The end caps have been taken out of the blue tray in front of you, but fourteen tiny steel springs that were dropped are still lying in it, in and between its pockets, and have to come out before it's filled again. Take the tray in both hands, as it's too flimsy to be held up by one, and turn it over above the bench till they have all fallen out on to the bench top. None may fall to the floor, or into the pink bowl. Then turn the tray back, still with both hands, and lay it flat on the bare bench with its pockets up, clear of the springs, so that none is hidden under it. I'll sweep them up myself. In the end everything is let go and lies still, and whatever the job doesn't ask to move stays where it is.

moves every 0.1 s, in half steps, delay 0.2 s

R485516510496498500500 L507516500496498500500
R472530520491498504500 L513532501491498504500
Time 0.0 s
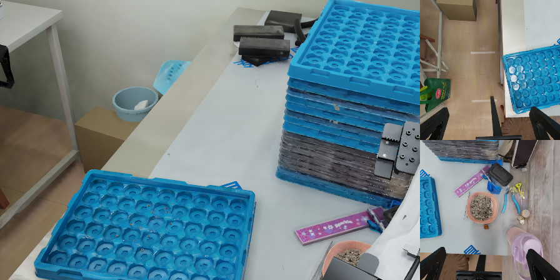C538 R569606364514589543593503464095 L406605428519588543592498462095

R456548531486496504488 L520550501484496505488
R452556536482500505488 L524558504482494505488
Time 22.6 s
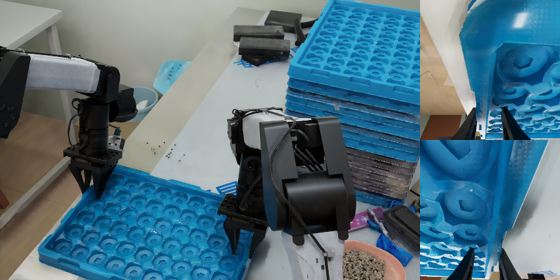C538 R515677393489596473594502467030 L438678432490594466595499468030

R507498496 L494500502
R507498496 L494500502
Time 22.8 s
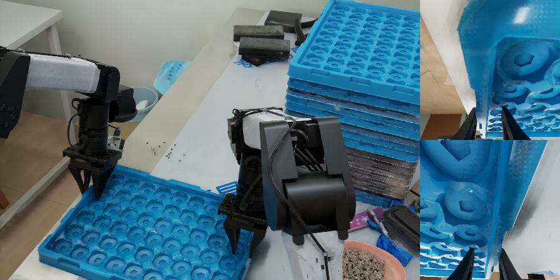C538 R515677393489596473594502466030 L437678432490594466595499468030

R506498494 L494500502
R501498494 L496500500
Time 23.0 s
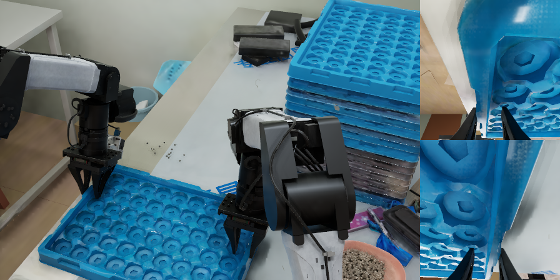C538 R515677393490596474594501466030 L437678432489594466594499467030

R501498494
R498498494
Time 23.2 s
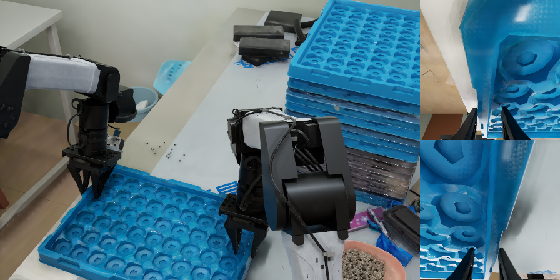C538 R516677393491596474594500466030 L437678432488593466594500467030

R498498494
R500498496
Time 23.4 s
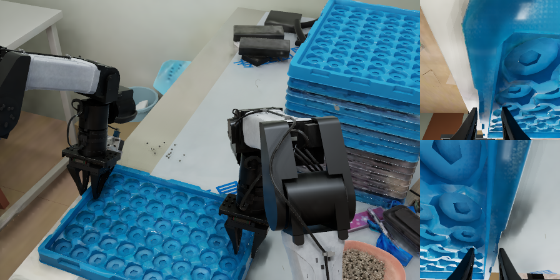C538 R516677393491596473594500466030 L436678432488593466594500467030

hold
hold
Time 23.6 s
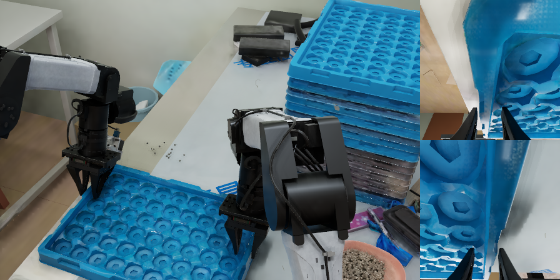C538 R516677393491596473594499466030 L436678432488593466594500467030

hold
hold
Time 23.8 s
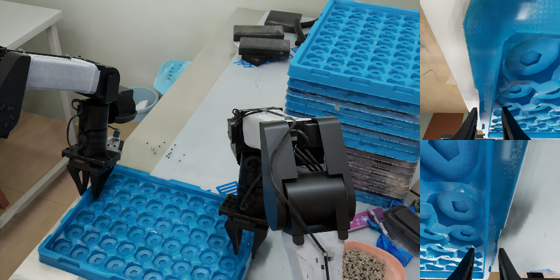C538 R516677393491596473594499466030 L436678432488593466594500467030

hold
R499486498 L501484502
R499472498503500501500 L501470502503500498500
R502438499514500496508 L499436503515500493508
R504408502528500492508 L498404504527500490508
R508374495542500487533 L487372501538500485533
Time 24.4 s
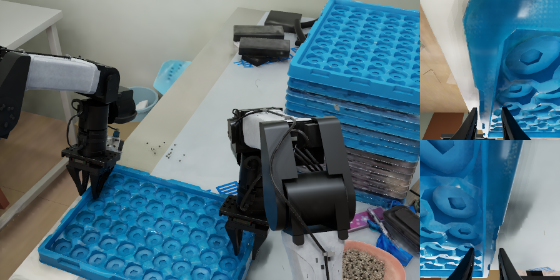C538 R516676392491595471594498466033 L436677432488594467594500467033

R515358486548500486529 L477362501544498484529
R519368478547498484540 L466376498542498485540
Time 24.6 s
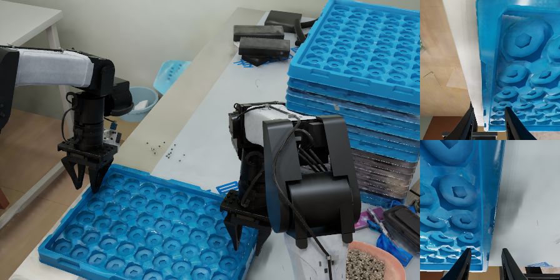C538 R517667391493598479594499465051 L436667431492596475594499466051

R523384476544498484529 L461394499541498486529
R522416479535500484516 L462424503534498490516
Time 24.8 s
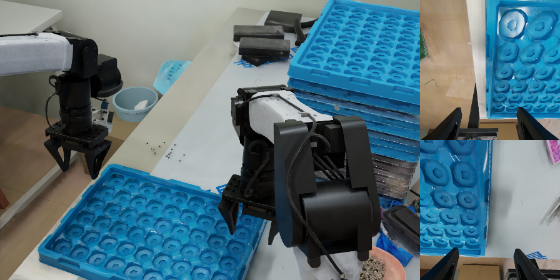C538 R518655389496600492594501465078 L434655430496599486594499466078

R520438483529500486500 L468442506530500490500
R511464495520500490500 L484468513520502494500
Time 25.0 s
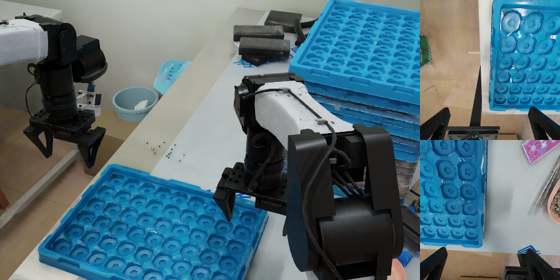C538 R520648386499600501594501465094 L430648428499600494594499467094

R505482504515500493500 L495486515514502496500
R500490512511500495500 L502494518509502496500
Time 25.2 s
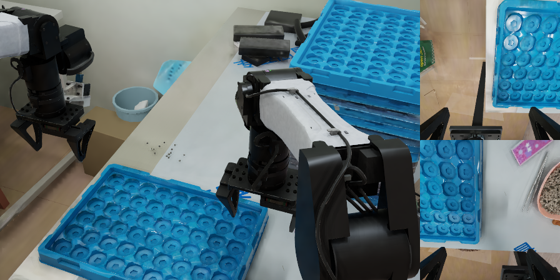C538 R522644384502600505594500465094 L427644428501600499594499467094

R498492511509498496500 L504496517508500497500
R497490514511498498500 L504494517508500497500
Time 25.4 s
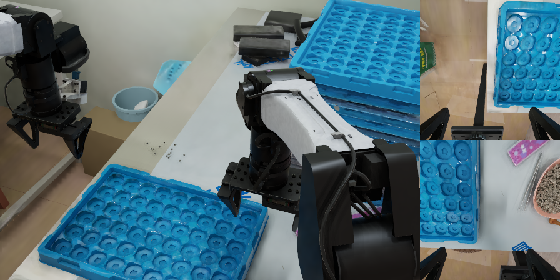C538 R522644384503600505594499465094 L427644428501600500594499466094

R497490514511498498500 L504494517508500497500
R496490512511498498500 L503494515508500497500
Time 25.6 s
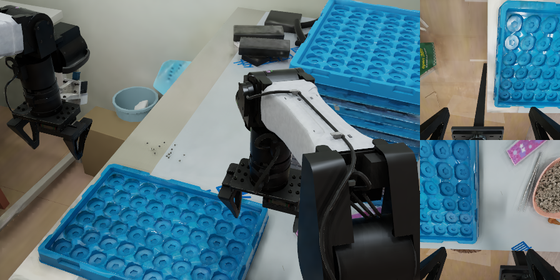C538 R522644384503600505594499465094 L427644428501600500594499466094

R497492509509500499500 L503496512505500497500
R499494506 L501496509
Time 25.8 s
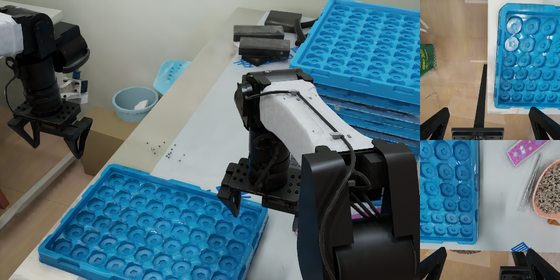C538 R522644384504600507594499466094 L428644429501600501594499466094

R500498504 L500496504
L501496502
